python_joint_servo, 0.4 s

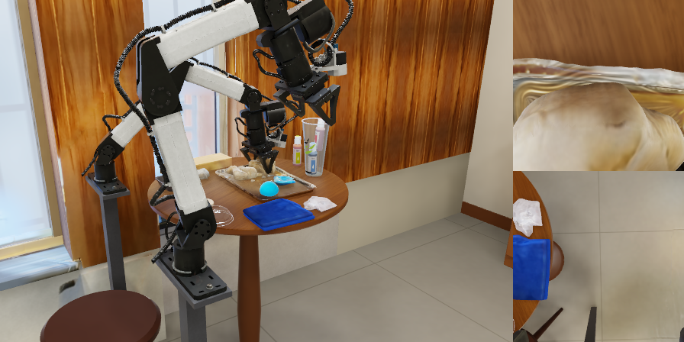R joints -13 76 98 -83 -6 -11, 275 -357 314, 49 -1 -87, -1 -100 1, 94. L joints -20 137 114 -59 -4 -24, 469 150 26, 16 1 -99, 8 -100 0, 77. Camera -335 -1098 518, 50 80 -32, 85 -53 0
right.servo_j([-0.227, 1.334, 1.714, -1.453, -0.102, -0.195])
right.gripper.move(0.094)
left.servo_j([-0.357, 2.384, 1.981, -1.023, -0.068, -0.427])
left.gripper.move(0.077)

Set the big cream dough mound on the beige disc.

left.servo_j([-0.360, 2.371, 2.091, -1.156, -0.073, -0.431])
left.gripper.move(0.070)
